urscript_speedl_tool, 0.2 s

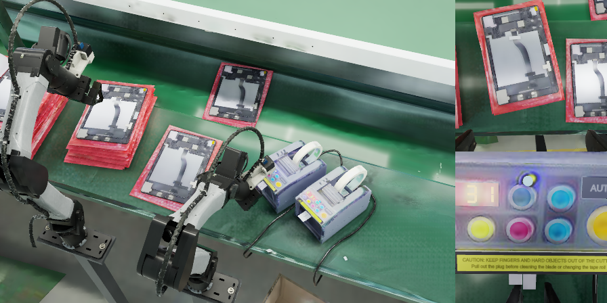R 66 1110 658, 52 78 36, 58 -1 -82, 20. L -396 895 839, 16 89 44, 94 1 -35, 93. Camera 1203, -1 81 59, 100 1 0

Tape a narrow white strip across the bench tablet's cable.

speedl(in_tool([-0.006, 0.009, 0.001, -0.04, -0.02, -0.01]), a=5) # right
rq_move(204) # right
speedl(in_tool([0.000, 0.000, 0.000, 0.00, 0.00, 0.00]), a=5) # left
rq_move(0) # left
